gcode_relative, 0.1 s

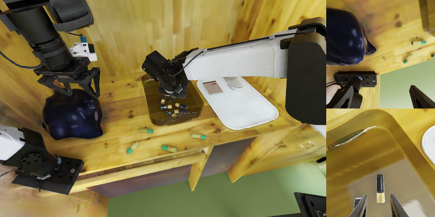R 364 52 47, 66 4 -75, -7 -99 -11, 35. L 159 280 201, -1 0 -100, -1 -100 0, 85. Camera -77 -5 439, 64 17 -75, 17 -98 -7

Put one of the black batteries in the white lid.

T1 G91 G1 X1.5 Y-0.1 Z-1.6 A0.0 B0.0 C0.0 S35.7
